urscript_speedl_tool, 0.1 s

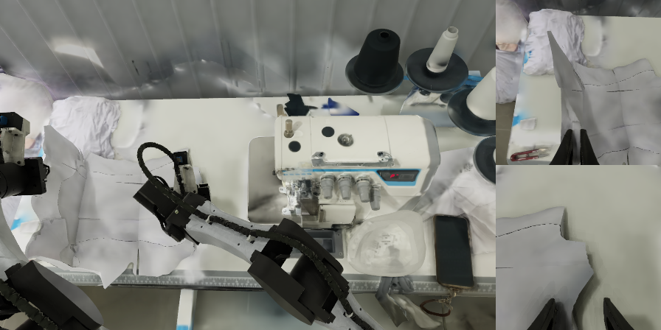R -197 826 413, -4 70 71, 100 -2 8, 46. L -460 637 375, 0 79 61, 100 -1 1, 9. Camera 866, -7 86 50, 100 8 0

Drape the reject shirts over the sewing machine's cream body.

speedl(in_tool([0.000, 0.000, 0.000, -0.02, -0.03, -0.02]), a=5) # right
rq_move(129) # right
speedl(in_tool([0.000, 0.000, 0.000, 0.00, 0.00, 0.00]), a=5) # left
rq_move(255) # left
